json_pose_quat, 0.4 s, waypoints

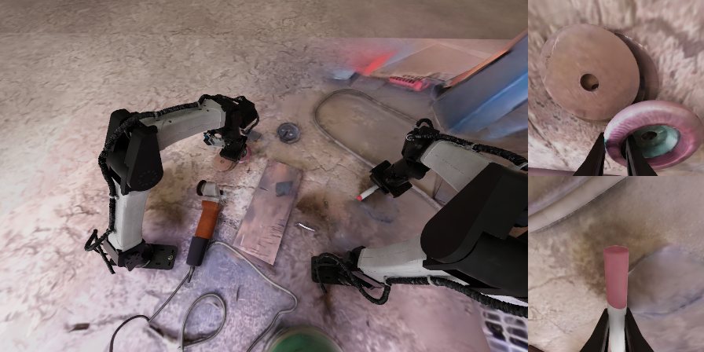R 263 -429 50, 4 -1 -100, -81 -58 -3, 15. L 360 63 26, -5 3 -100, 96 -26 -6, 21. Camera 22 -81 626, 41 5 -91, 7 -100 -3
{"right": {"position": [0.263, -0.429, 0.050], "rotation": [0.005, -0.890, 0.456, -0.019], "gripper": 0.015}, "left": {"position": [0.360, 0.063, 0.026], "rotation": [0.027, -0.794, -0.607, 0.011], "gripper": 0.021}}

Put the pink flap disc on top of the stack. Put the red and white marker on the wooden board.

{"right": {"position": [0.228, -0.363, 0.057], "rotation": [0.004, -0.921, 0.390, 0.017], "gripper": 0.000}, "left": {"position": [0.345, 0.099, 0.060], "rotation": [-0.023, -0.757, -0.653, -0.005], "gripper": 0.000}}
